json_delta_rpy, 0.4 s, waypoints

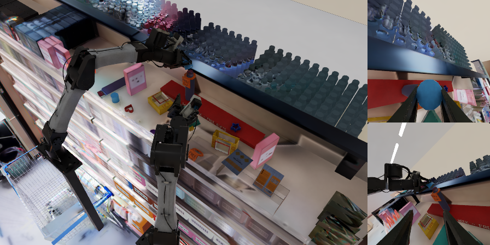R 443 -6 217, 83 53 18, 54 -67 -51, 58. L 623 133 220, 75 -43 -50, -3 -78 62, 38. Camera -190 -532 1023, 50 42 -75, 64 -77 0

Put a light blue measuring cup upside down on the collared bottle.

{"right": {"position": {"x": 0.0, "y": 0.0, "z": 0.1}, "rotation": {"roll": 0.0, "pitch": 0.1, "yaw": 0.1}}, "left": {"position": {"x": -0.8, "y": -5.1, "z": -8.2}, "rotation": {"roll": -0.4, "pitch": 0.6, "yaw": -0.1}, "grip": 0.36}}
